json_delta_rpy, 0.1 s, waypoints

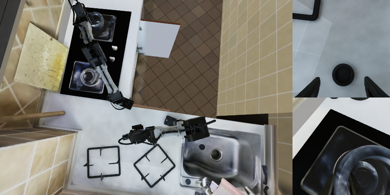R -449 -676 108, -47 -46 -75, -71 71 2, 24. L 176 -35 59, 27 -41 -87, -83 -56 0, 71. Camera 53 3 1070, -14 -6 -99, -38 92 0

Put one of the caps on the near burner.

{"right": {"position": {"x": -0.2, "y": 1.2, "z": -24.0}, "rotation": {"roll": 0.2, "pitch": -2.0, "yaw": 0.0}, "grip": 0.00}, "left": {"position": {"x": -0.1, "y": 0.1, "z": 0.0}, "rotation": {"roll": 0.0, "pitch": 0.5, "yaw": 0.0}}}
